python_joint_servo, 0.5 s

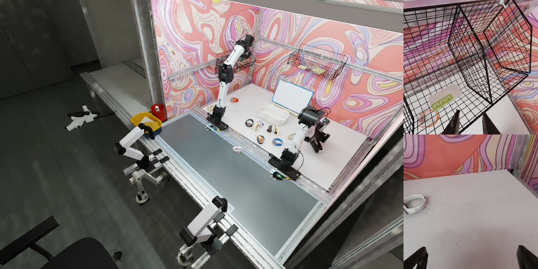R joints 2 98 25 55 14 6, 411 -331 94, 93 -20 -31, -22 -98 -2, 87. L joints 12 103 130 -72 -20 -47, 413 450 386, 58 47 -66, 80 -49 36, 22. Camera -926 -566 1037, 49 56 -67, 75 -66 0
right.servo_j([0.033, 1.715, 0.432, 0.964, 0.238, 0.106])
right.gripper.move(0.087)
left.servo_j([0.207, 1.796, 2.274, -1.261, -0.352, -0.828])
left.gripper.move(0.022)

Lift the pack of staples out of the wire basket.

left.servo_j([0.322, 1.991, 2.464, -1.418, -0.082, -0.879])
left.gripper.move(0.016)
